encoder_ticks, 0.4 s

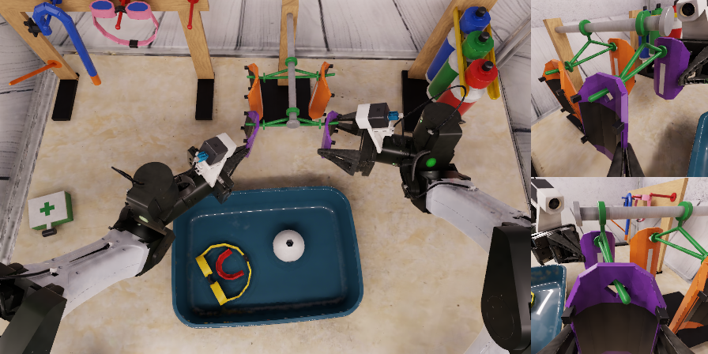R joints 4 120 66 35 -72 -15, 453 -116 151, 24 97 -9, 97 -24 -3, 63. L joints -24 107 45 53 23 10, 419 43 152, 66 -74 -14, -75 -65 -11, 5. Camera 154 -4 754, 34 1 -94, 2 -100 0
2095,3414,2799,2451,1229,1872,63,1774,3261,2558,2653,2313,2158,5

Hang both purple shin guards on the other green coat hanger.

2095,3415,2798,2451,1229,1873,50,1774,3262,2559,2658,2313,2152,0
